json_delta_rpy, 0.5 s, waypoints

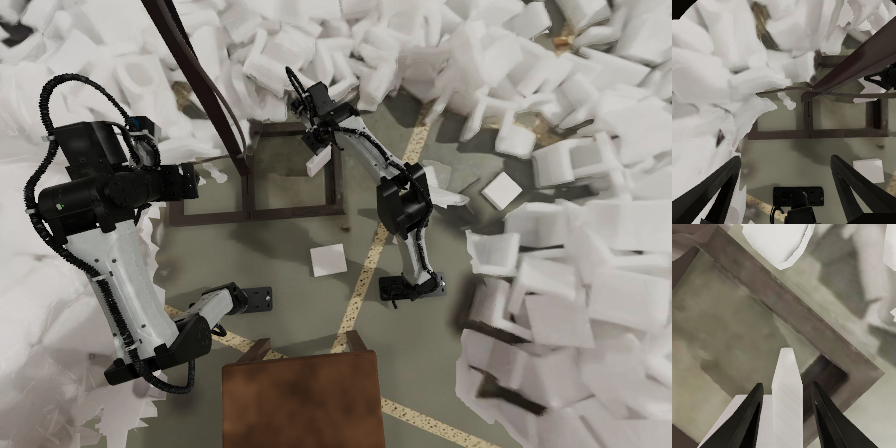R 462 -1 60, 27 25 -93, 67 -74 0, 49. L 279 303 296, 46 0 -89, -2 -100 -2, 94. Camera 55 2 876, 17 -5 -98, -8 -100 4

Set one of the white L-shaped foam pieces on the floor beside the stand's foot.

{"right": {"position": {"x": 1.2, "y": -0.9, "z": -3.0}, "rotation": {"roll": -0.5, "pitch": 0.1, "yaw": 0.0}, "grip": 0.34}, "left": {"position": {"x": -0.1, "y": 0.0, "z": 0.1}}}
